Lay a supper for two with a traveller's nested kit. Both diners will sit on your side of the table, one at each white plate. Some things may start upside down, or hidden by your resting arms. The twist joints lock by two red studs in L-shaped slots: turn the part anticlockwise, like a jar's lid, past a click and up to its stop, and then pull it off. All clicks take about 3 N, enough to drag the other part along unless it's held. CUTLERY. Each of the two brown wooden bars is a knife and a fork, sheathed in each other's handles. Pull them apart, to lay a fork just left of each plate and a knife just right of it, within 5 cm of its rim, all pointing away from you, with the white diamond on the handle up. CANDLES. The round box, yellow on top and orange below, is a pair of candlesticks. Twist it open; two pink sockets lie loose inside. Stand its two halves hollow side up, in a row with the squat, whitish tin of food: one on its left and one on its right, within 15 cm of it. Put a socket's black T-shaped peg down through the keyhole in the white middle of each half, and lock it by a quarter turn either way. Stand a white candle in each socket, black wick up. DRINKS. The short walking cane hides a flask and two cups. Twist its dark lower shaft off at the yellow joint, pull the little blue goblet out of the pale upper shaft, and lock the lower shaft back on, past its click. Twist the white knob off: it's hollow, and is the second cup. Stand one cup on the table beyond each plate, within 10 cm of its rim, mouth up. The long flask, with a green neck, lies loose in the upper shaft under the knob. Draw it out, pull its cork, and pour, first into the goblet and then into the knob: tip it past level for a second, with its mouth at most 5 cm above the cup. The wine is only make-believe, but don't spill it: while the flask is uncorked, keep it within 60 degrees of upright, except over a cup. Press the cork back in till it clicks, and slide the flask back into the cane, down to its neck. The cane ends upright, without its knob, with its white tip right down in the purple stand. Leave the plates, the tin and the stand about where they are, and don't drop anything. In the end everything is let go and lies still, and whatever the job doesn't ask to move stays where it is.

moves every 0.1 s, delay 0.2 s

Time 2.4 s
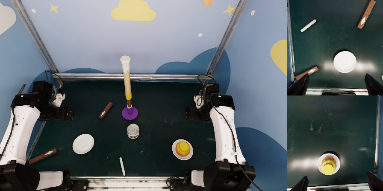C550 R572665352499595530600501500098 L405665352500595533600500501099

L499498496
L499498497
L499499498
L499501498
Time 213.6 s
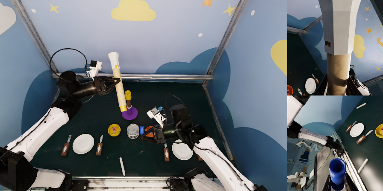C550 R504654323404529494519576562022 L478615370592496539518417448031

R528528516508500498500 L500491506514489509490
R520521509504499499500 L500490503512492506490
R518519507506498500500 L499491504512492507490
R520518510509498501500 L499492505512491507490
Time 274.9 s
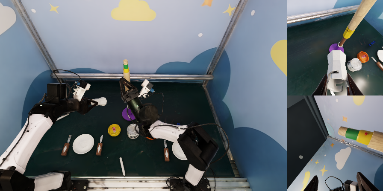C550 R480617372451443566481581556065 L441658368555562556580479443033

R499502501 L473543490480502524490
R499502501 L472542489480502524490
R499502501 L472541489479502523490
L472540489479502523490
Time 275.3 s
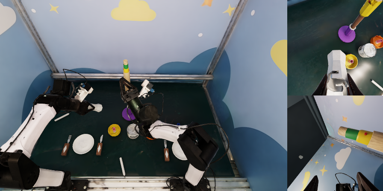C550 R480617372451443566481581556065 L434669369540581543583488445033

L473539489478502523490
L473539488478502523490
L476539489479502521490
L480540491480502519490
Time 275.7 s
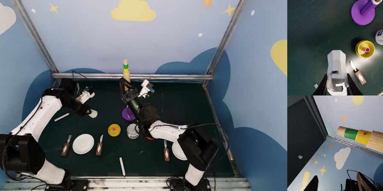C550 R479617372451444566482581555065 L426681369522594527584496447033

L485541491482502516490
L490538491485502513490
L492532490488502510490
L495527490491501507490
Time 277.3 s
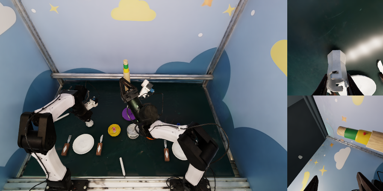C550 R479617372451444566482581555065 L419704371502600509584503446033

L501511483492501502490
L501510483492501502490
L500509484492501501490
L499506488494500501490
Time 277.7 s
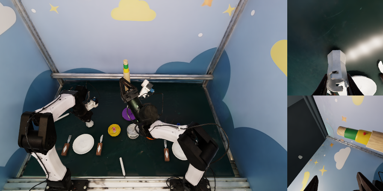C550 R479617372451444566482581555065 L420705370501600507584503445033

L499503492496500501490
L499501495
L499501496
L500501496
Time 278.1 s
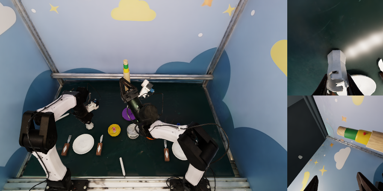C550 R479617372451444566482581555065 L420706368500600504583502445033

L500500497
hold
hold
hold
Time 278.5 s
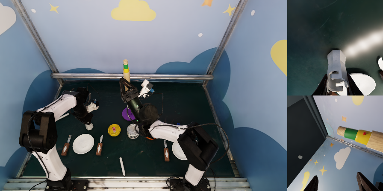C550 R479617372451444566482581555065 L419706367500600503583501445033

hold
R500500500500500500491 L500500501500500500523
R500500500500500500491 L500500501500500500523
R500500500500500500488 L500500501500500499516
R500500500500500500493
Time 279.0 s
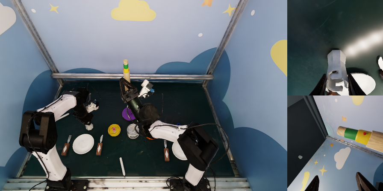C550 R479617372451444566482581555057 L419706366500600502583501445055

L500500502
L500500502
L500500502
L501500502
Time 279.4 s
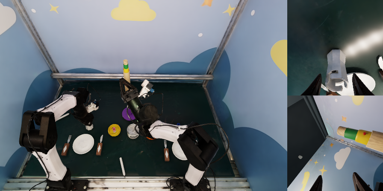C550 R479617372451444566482581555051 L420706366500600502583501445055

R502500501502501497500 L501497502
R503500501504503493500 L501495502
R505501502507505487500 L501492501
R506502502510506481500 L501488501
R508502504511507477500 L501483499500500500500
R508501504512507476500 L500478499
R505501504513506475500 L500473499500500500500
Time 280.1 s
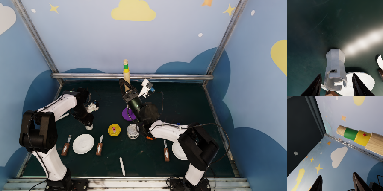C550 R480619374447447566495580560051 L420706366500600500583500445055

R503503505513505474500 L499470497
R504504508513506473500 L500469500
R505500509514507473500 L500470502503500500500
R507494508516507474500 L500473503504500500500
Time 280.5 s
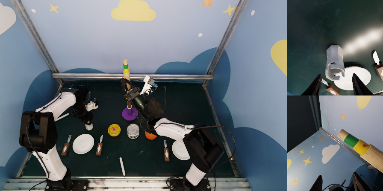C550 R482621377438454564516572568051 L420701366500600498583499445055

R509489508517507475500 L500477504505500500500
R511485508519507476500 L500481503504500500500
R513483509519507477500 L500483503504500500500
R514482509520508477500 L500484503505500500500
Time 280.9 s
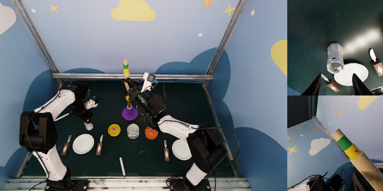C550 R483622381432463563537557574051 L420698366500600498583499445055

R514482510520508477500 L500485503505500500500
R511483505516506484500 L499485503505500500500
R509483504515505485500 L499487503504500500500
R508484504514505486500 L500490502503500500500
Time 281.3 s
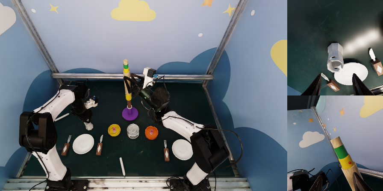C550 R487621385429468563553535577051 L420696366500600500583500445055

R510482506514505487500 L500495501
R510482505511504491500
R508484505510504491500
R507486505510504491500
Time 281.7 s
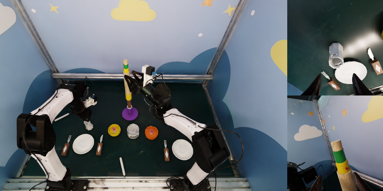C550 R487620387427471562558520579051 L420694367500600502583501445055

R508486507510504491500
R508487508510504491500
R507490507508503493500
R505493505505502495500
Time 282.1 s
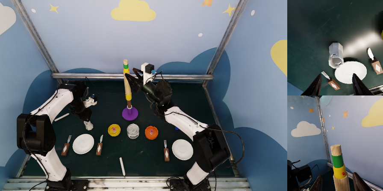C550 R488617389426473562562509578051 L420694367500600502583501445055

R504496503503501497500
R504496503
R504494503
R505494503
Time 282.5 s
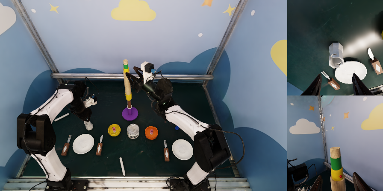C550 R488617389426474561563505578051 L420694367500600502583501445055

R504494503
R502496502
hold
hold
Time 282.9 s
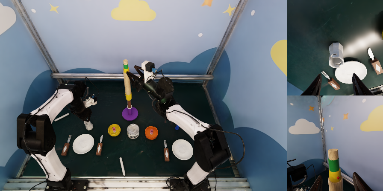C550 R490616390426473562563503577051 L420694367500600502583501445055

hold
hold
R499501501500497500500
R497500502501493500500
R494499503502485500500
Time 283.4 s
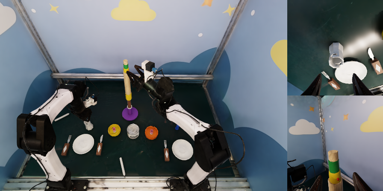C550 R490615390426473561563503578051 L420694367500600502583501445055

R491498501503479500500
R487496501502477501500
R485493499502479502500
R485492498501482502500
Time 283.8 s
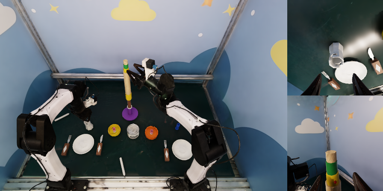C550 R489616393419473552554501584051 L420694367500600502583501445055

R489493497501487502500
R492495497500492502500
R493496498500495502500
R492496500500497502500
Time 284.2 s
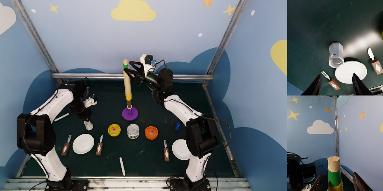C550 R484614394412472538539501592051 L420694367500600502583501445055

R490496501500497502500
R490498501
R492500500
R494501498
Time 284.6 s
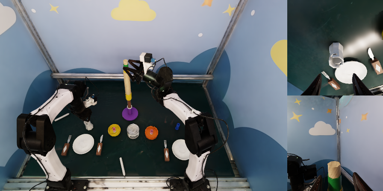C550 R483612395412470536538500593051 L420694367500600502583501445055

R494502497
R494502498
R495502498
R497501499
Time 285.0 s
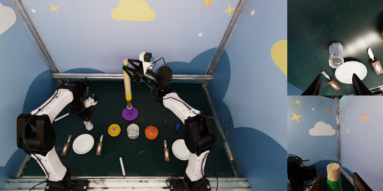C550 R482612395411470535537500593051 L420694367500600502583501445055

hold
hold
hold
hold
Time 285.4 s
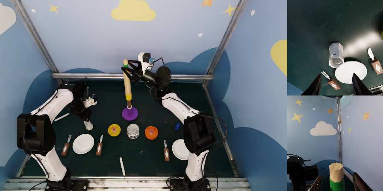C550 R482612394411470535536501593051 L420694367500600502583501445055

R501500501500501500492
R501500501500501500492
R500501501500501500484
R500500501500501500484
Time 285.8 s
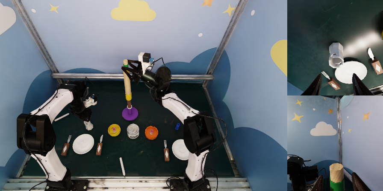C550 R482612394411470535536501593044 L420694367500600502583501445055

R500500501500501500484
R500501501500501500484
R500501500500500499484
R500501500500500499486
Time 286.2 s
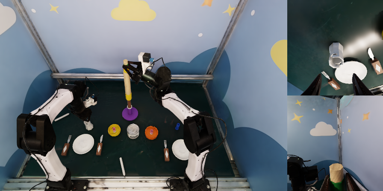C550 R482612394411469535536501593022 L420694367500600502583501445055

R500501500500500499492
R500501500500500499492
R500501500500500499492
hold
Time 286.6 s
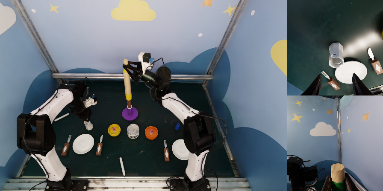C550 R482612394411470535537501593022 L420694367500600502583501445055

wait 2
R500495500 L504495497501502498493
R500489500 L509488494503503496493
R500476501498500499490 L518477488505506492489
R500464501498500499490 L527466482507509489493
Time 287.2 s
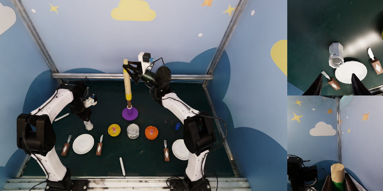C550 R481612395411471536537501593022 L420693367500600502583501444049

R500452501497500499490 L534460476507512486500
R499449502495499498490 L536460472506513485500
R499445500497498499490 L536463471504513485500
R497445499499497499490 L535465470503513485500
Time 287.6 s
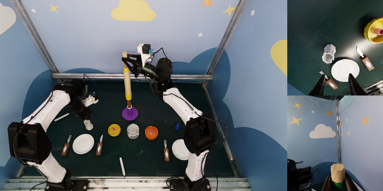C550 R481600395411471536537502593022 L426683363509599511578500438042

R494458487503493500490 L535464473504513485500
R491468476507489500490 L534461475506513485500
R490500470504487498490 L531461479507511486500
R490520468501487497490 L528463483507510487500
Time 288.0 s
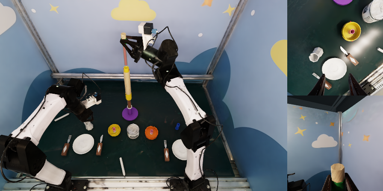C550 R482577391411467530534495594022 L436672355524596514568494427042

R493534467498487496490 L526466485506509488500
R500516468501490499490 L520477489504507491500
R498522468499490498490 L520477489504507491500
R495530470497490499490 L520474488505508491500
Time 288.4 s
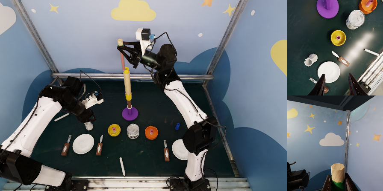C550 R480583383407469521524492597022 L443663350534592518561493421042

R496530462499490500490 L523469487507509489500
R502506462504492503490 L519473489506507491500
R506494456508493505490 L518474489506507491500
R508492452510493507490 L519474489505507491500
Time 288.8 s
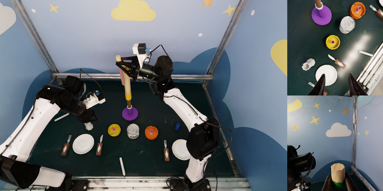C550 R476600379404477516516502599022 L447657347540589520556493417042

R506502449509491506490 L521472488506508490500
R504510451507490506490 L522469487507508490500
R504515455505490505490 L522468487507508489500
R505518457504490505490 L522468487507508489500
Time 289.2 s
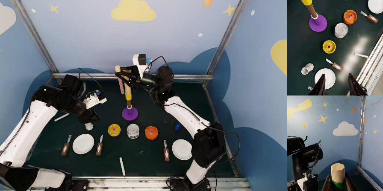C550 R476604369404474510511499599022 L451653345545587521552494415042

R505516457504489505490 L522468487506508489500
R506515456505489505490 L522469487506508490500
R506515456505489504490 L522468487506508489500
R506518458504490504490 L521469486506508489500
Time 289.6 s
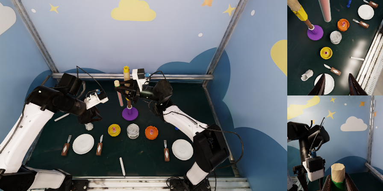C550 R475615359403474502502502600022 L456645342552582523545496411042

R504520461503492503490 L520469486506507489500
R503522464502493503490 L520468486506507489500
R504511473503495503490 L516474490504505491500
R505506474504496504490 L515476491504505491500
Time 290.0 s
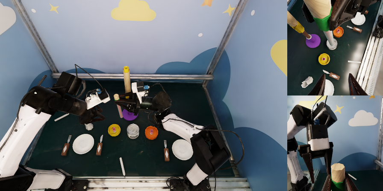C550 R474628349403475494493504600022 L462638338559577523537499407042

R505504476505497504490 L514478492503504492500
R504508475505497504490 L515478491503504492500
R503506477505498504490 L514478492504504492500
R504502480506499504490 L513481494503504492500
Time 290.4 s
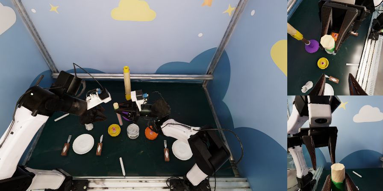C550 R473634343404475491489505599022 L465634336563574523533501406042

R505500485505500504490 L511483495502503493500
R505498487505500504490 L510482496503502493500
R505497489504501504490 L510483496503502493500
R504498489504501504490 L509485497502502493500
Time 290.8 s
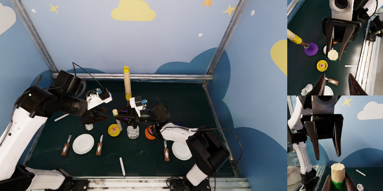C550 R473637339404476488487503599022 L466632335565573523532501405042

R504499489504501503490 L509484497503502493500
R504499490504501503490 L509483497503503493500
R504497491503501504490 L509483498503503493500
R505495493503501504490 L508484498503502493500
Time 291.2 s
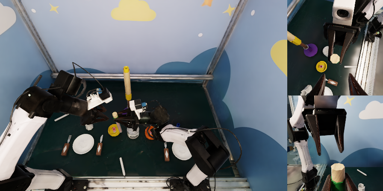C550 R473639337404476487486502599022 L467631334566572522531501405042

R505493494503501504490 L508487498502502494500
R505493496503502504490 L507488499502502494500
R505494496502502503490 L507488499502502494500
R505494496502502503490 L506489500503501495500
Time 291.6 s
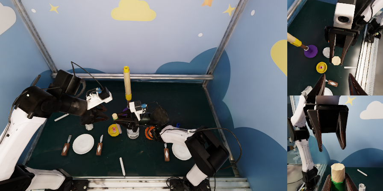C550 R472640336404476487486501599022 L467630334567571522530501405042

R504493496502501503490 L505491500503501496500
R503493497502500503490 L503494500502500498500
R502495498 L501496500
hold
